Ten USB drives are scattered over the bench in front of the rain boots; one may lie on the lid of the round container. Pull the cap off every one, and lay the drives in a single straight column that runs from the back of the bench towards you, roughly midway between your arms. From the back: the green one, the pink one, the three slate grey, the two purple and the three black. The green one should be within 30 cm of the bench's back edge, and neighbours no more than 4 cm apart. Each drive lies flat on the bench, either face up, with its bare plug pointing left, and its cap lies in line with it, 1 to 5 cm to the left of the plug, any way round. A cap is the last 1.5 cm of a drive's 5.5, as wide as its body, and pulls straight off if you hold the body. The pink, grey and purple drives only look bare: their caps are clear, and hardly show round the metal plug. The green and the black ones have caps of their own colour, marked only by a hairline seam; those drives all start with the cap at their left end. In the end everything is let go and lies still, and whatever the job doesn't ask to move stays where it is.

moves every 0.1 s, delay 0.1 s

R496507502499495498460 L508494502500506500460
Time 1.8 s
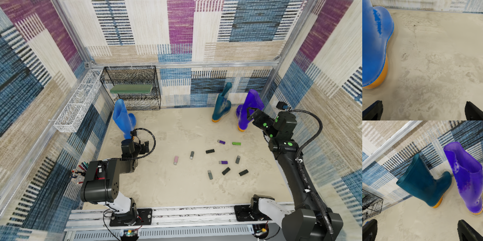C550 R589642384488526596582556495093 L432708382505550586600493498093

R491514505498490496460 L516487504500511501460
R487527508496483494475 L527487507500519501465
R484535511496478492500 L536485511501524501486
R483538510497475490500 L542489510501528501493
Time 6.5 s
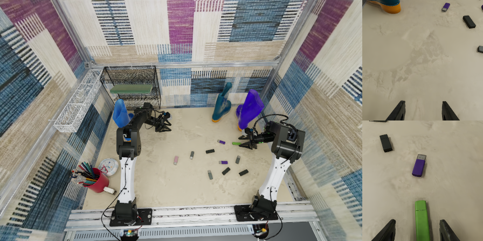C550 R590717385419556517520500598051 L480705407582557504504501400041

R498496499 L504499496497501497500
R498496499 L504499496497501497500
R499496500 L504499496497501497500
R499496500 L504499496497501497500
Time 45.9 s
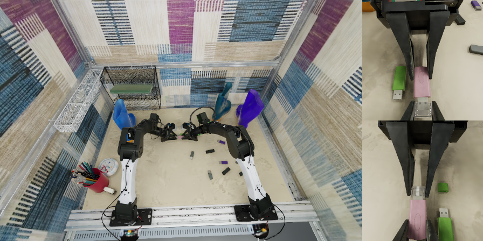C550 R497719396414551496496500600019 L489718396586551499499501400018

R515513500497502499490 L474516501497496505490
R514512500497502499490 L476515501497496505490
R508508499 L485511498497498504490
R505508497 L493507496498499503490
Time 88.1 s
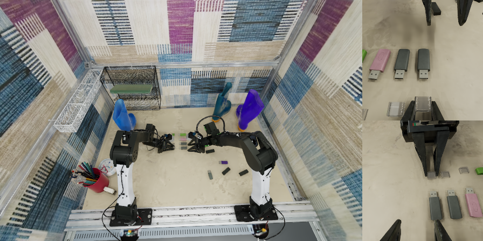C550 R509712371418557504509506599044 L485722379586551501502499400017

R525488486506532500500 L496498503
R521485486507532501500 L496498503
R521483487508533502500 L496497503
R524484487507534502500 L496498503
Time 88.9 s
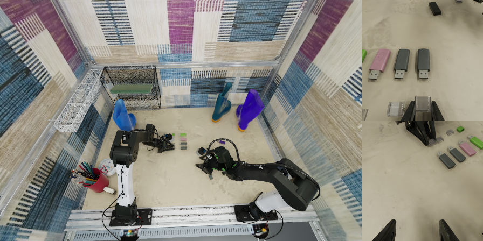C550 R521711348432560543556502583050 L485722379586551501502499400017

R534490486505538502500 L496497503
R538494484504539501500 L496498503
R542498482503540500500 L496498503
R545503484502541499500 L496497503
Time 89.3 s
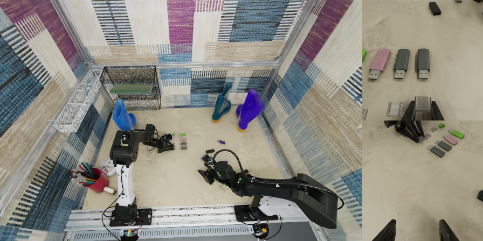C550 R525708338444557560574501568050 L485722379586551501502499400017

R547506487502541498500 L496497503
R544507497503535498500 L496498503
R540509503505532499500 L496497503
R532508507506529501500 L495498503
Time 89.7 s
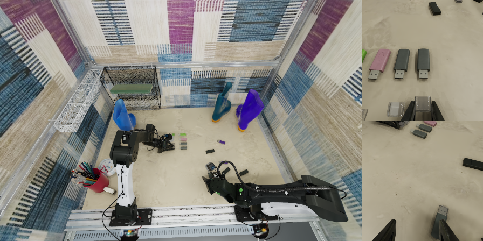C550 R532711330463560571588500547050 L485722379586551501502499400017

R526509505506526501500 L496498503
R520503506507522502500 L496497503
R514497510508518504500 L496498503
R510495511508515505500 L496497503
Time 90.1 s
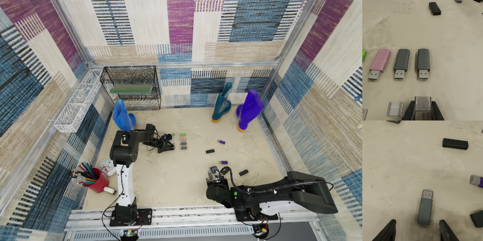C550 R538717328479561576595496530050 L485722379586551501502499400017

R509496512508512504500 L496497503
R506495511508510505500 L496497503
R504495511508509505500 L496497503
R505495511507508504500 L496497503
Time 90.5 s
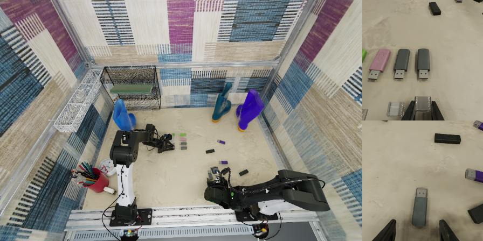C550 R539720329484561578597496523050 L485722379586551501502499400017

R506493510507507503500 L496498502
R506490510507507503500 L497499501
R506490509507506503500
R507490509507506502500
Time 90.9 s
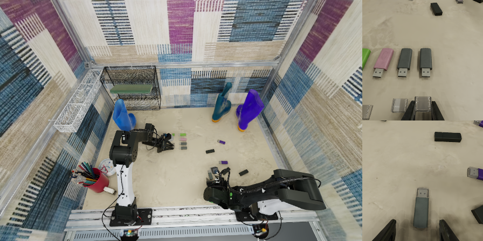C550 R539721329484561578598498522050 L484722379586551502502499400017

R507490509507506502500
R507490509507506502500
R507490509507506501500
R507490509507505501500
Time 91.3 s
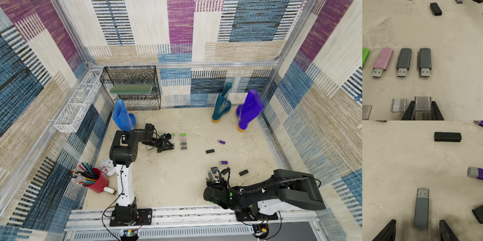C550 R539721329484560578598498521050 L484722379586551501502499400017

R507490510507505501500
R507490509507505501500
R507490509507505501500
R507490509507505501500
R508490509507505501500
R507490509507505501500
R508490509507505500500
R508491509507505500500
R508490509507505501500
R507490509507505500500
R508491509507505500500
R508491508507505500500
R508490509507505500500
R508490509507505500500
R508491509507505500500
R508491509507505500500
R508490509507505500500
R508490509507505500500
R507490509507505500500
R508490509507505500500
R508490509507505500500
R508490509507505500500
R507496513507506500500 L500501499
R507502517507507500500 L500501498
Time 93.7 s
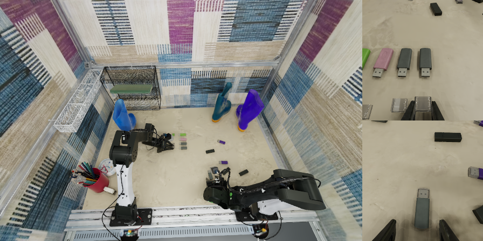C550 R538720329484560578598499521050 L484722379586551501502499400017

R506507517507506500500 L500503498
R505508515506505501500 L500504497
R504504510506503502500 L500505498
R507504507505503500500 L500506497
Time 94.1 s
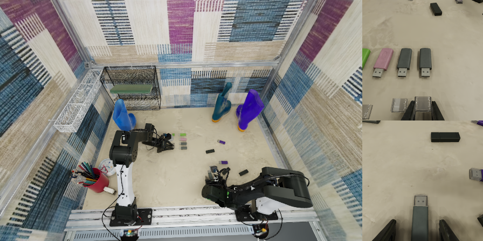C550 R538723333487558580599499517050 L484722379586551501502499400017

R509504503503502498460 L500506497500500500514
R510504502502502498460 L500505497500500500513
R511504500501501498477 L500504497500500500509
R512504500501501497492 L500504496
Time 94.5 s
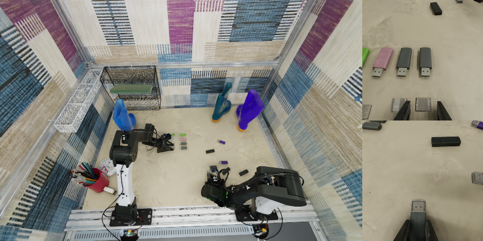C550 R537723334486555582599501516018 L484722379586551501502499400029

R512504500501501497492 L500505496
R512504500501501496492 L500504497
R512489500501501496490 L500498498
R512474500500501496490 L500493498
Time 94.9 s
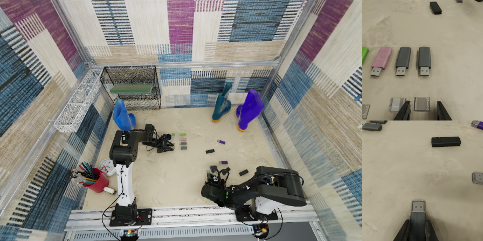C550 R537723334486555582599501516018 L484722379586551501502499400029

R511460501501501497490 L500489498
R508467502501502497490 L500489499
R506475507501494494490 L500489499
R504481511501486491490 L500489500
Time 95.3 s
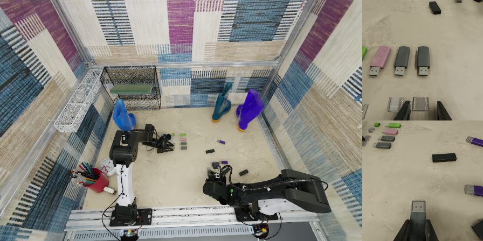C550 R536712335484555582598505517018 L483723378586551501502498400029

R496484519501479494490 L500489501
R486491521502473495490 L500489501
R479501521502469495490 L500489501
R473501519503467497490 L500489502
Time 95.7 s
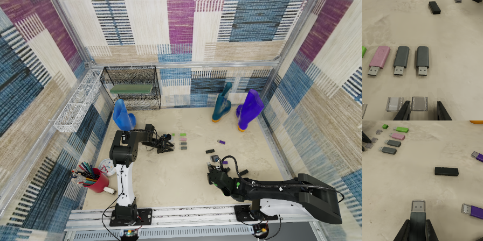C550 R536708341474557578595501531018 L483723378586551501502497400029

R468497520504466500490 L500489502
R466493520504465502490 L500489502
R464489521505465504490 L500489502
R461482523506465506490 L500489502
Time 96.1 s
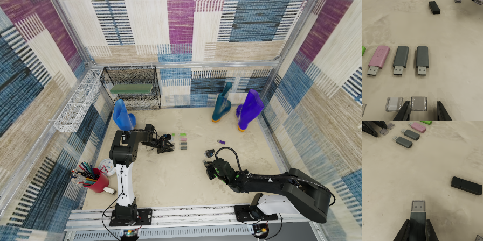C550 R532713348458562566584499555018 L483722378586551500502497400029

R460480523507465507490 L500490502
R462482522507465506490 L501494501
R465485521507466505490 L500498500
R468486520506466505490
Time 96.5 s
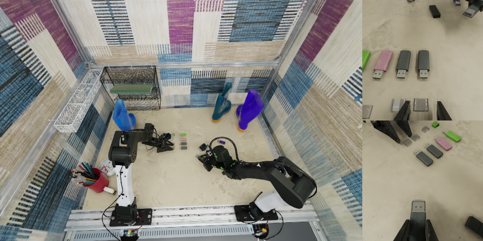C550 R523712357438561550564502577018 L483720379586551501502499400029

R470489518505467504490
R473492515504467503490
R474496512503469502490 L500484500
R476499509501470501490 L500469500
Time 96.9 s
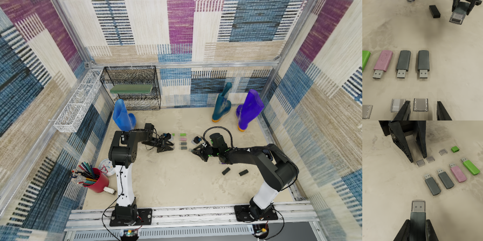C550 R513709366424557532540502592018 L483720378586551501502499400029

R482501504501476501490 L500464501
R485508500500478501490 L511478495501500501500
R488513497499481500490 L518498487499500502500
R488515498499483500490 L523513481497499503500
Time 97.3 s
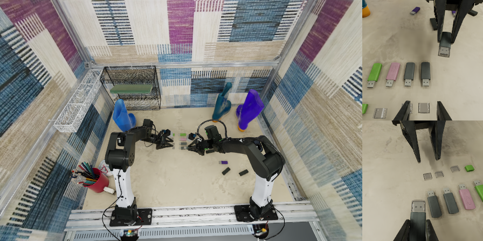C550 R506711371418556512516501599018 L484710378587550503503502400029

R491513499500486501490 L524518483497499504500
R494508498500489501490 L519513492500499505500
R494507498500491501490 L513511501502498505511
R495506498500493501490 L510511503503497504511
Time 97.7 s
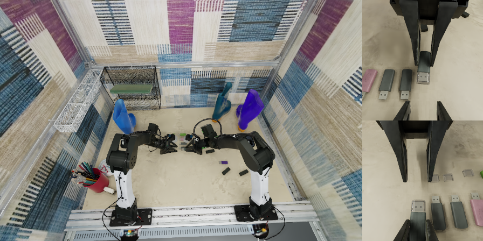C550 R503715371418557504506502600018 L490714372586551499501497400031

R496506498500494502490 L508513501502497504507
R497507498500496502490 L508513500501498504500
R497507499500496502490 L508511502502498504500
R496505500500496502490 L508512501501499504500
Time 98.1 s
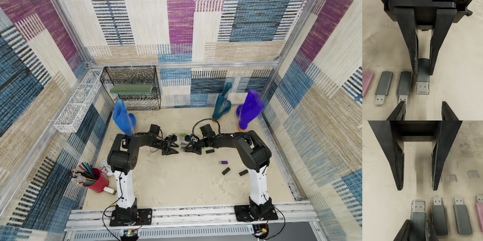C550 R502717371418557500502502600018 L492715372586552500502498400040

R494504501501496502490 L508515500501499504500
R496501500501497502490 L506514500500499504500
R497500499500497502490 L504514500500498504500
R498499498500498502490 L502514499499498504500
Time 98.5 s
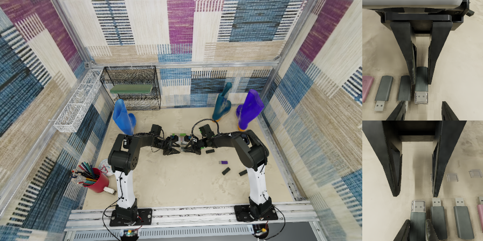C550 R502719372418557499500502600018 L494716372585552501501499400040

R498499498 L502513499499498504500
R498499497 L502512499499499504500
R498499497 L502512500500499504500
R498500497 L502512500500499503500
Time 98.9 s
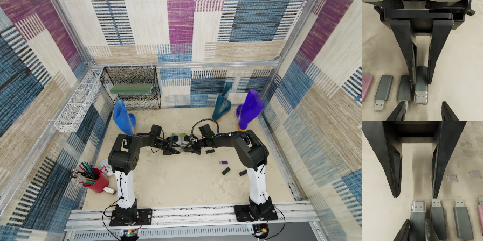C550 R501719372418557499500502600018 L494716372585552501502499400040

R498500497 L502512499500499503500
R498500497 L502512499499499503500
R499500497 L502512499499499504500
R498500497 L502511499499499504500
R498500498 L502511499499499503500
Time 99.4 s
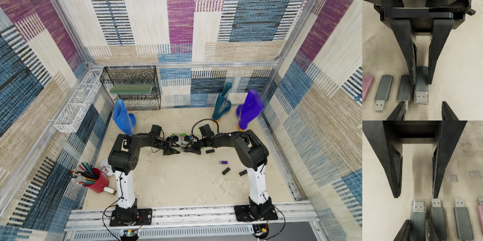C550 R501719372417556499500502600018 L494716372585552501502499400040

R499500498 L502511499499499503500
R499500498 L502511499499499503500
R499500498 L502511499499499504500
R499500498 L502511499499499503500
R499500498 L502511499499499503500
R499500498 L502510499499499503500
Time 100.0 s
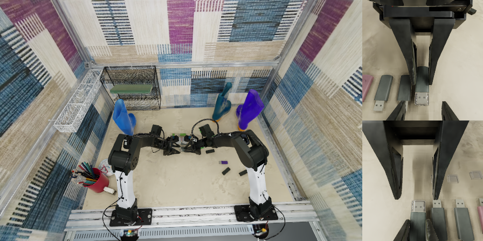C550 R501719372417556499500502600018 L494716372585553502502499400040

L501510499499499503500
L501510499499499503500
L501510499
L501510499
L501510499
L501510499
L501510499
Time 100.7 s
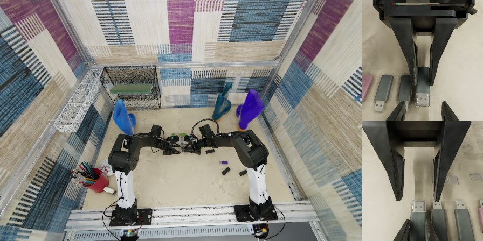C550 R501719372417555498499502600018 L494717372585553502503499400040

L501509499
L501508499
L500507499
L500505499
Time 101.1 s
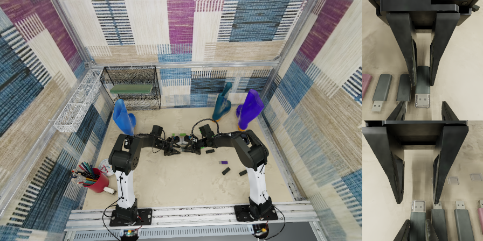C550 R501718372417555498499501600018 L495718372584554502503500400040

L500503499
L500502500
L500502499
L500502499
L500502499
L500502499
L500502499
L500502499
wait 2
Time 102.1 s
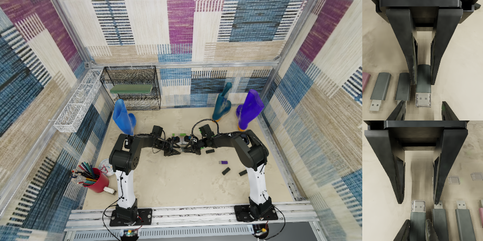C550 R501719372417555498499502600018 L495719372584555502503499400040

hold
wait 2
L502500500500500497500
L503499500500501494500
L504499500500501494500
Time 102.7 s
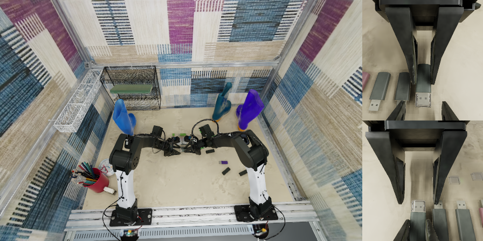C550 R501719372417555498499502600018 L495719372584555502504499400040

L504496500500501494500
L503494501501500494500
L502494500500500495500
L502494500500500496469
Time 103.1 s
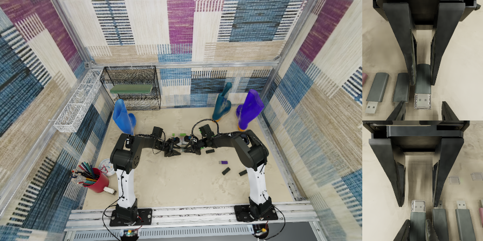C550 R501719372417555498499502600018 L495720371585553502503499400040

L502493501500501496469
L501494501500501497483
L501494500500501497493
L501493501500501497493
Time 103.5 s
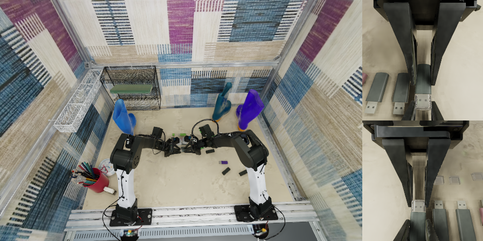C550 R501719372417555498499502600018 L495721372585552503504499400016

L501494500500501497493
L498494500500501497490
L494494500500501497490
R500501500 L488494500500501497490
R500503501 L483495499500501497490
R500506501 L478497499500501497490
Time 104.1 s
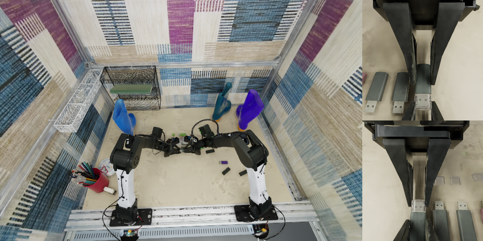C550 R500719371416555498498501600018 L494720371586552502503499400016

R501510502 L475500500
R502512502 L476501499
R502512502 L480501498501502497490
R501509502 L485499498501502497490
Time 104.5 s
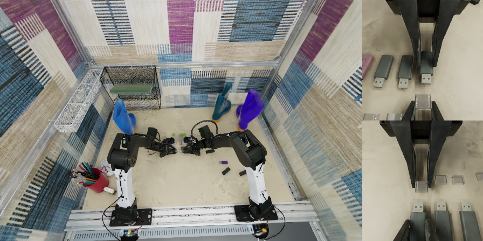C550 R500721371417555497498502600018 L487722372585552503504499400016

R501506503 L488497499501502496490
R501503503501501500514 L492495500501502496490
R501502503501501500513 L496494500501502496490
R501501502500501499510 L497494501501501497490
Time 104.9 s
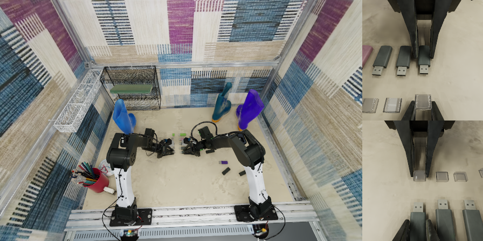C550 R500723371417555497498502600030 L484723371586552502503499400016

R501501502 L498494502
R501501502 L498494502
R501502502 L498494502
R501495502 L498494502
R501487502 L498494502
R505473502 L498494502
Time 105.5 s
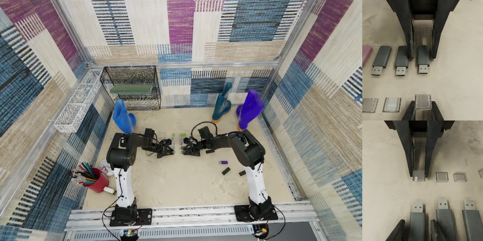C550 R500723371417555497498502600030 L484723371586551502503499400016

R509459503 L498494502
R510453504 L499495502
R521454510503503501500 L500496502
R533463513504505502500 L500497501
